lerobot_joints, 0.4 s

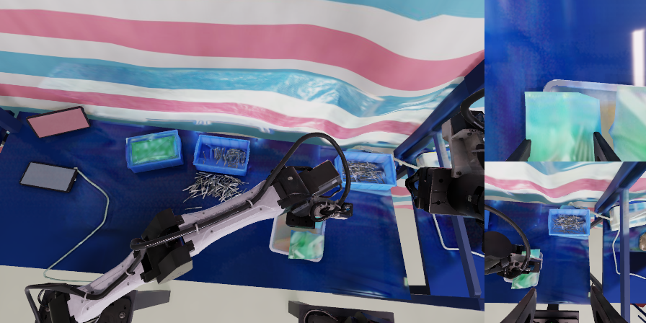R joints -13 77 100 -86 -6 -12, 268 -353 306, 47 1 -88, 2 -100 1, 52. L joints -59 155 145 -63 12 34, 272 -210 21, -1 -37 -93, -100 9 -3, 50. Camera 88 -52 763, 40 3 -92, 8 -100 0
{"right_j1.pos": -12.6, "right_j2.pos": 76.8, "right_j3.pos": 99.6, "right_j4.pos": -85.9, "right_j5.pos": -5.7, "right_j6.pos": -12.4, "right_grip.pos": 56, "left_j1.pos": -59.3, "left_j2.pos": 154.6, "left_j3.pos": 145.1, "left_j4.pos": -62.6, "left_j5.pos": 11.7, "left_j6.pos": 34.3, "left_grip.pos": 55}

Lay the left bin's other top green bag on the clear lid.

{"right_j1.pos": -12.6, "right_j2.pos": 76.8, "right_j3.pos": 99.6, "right_j4.pos": -85.9, "right_j5.pos": -5.7, "right_j6.pos": -12.4, "right_grip.pos": 55, "left_j1.pos": -60.1, "left_j2.pos": 155.3, "left_j3.pos": 146.5, "left_j4.pos": -62.8, "left_j5.pos": 13.6, "left_j6.pos": 35.2, "left_grip.pos": 9}
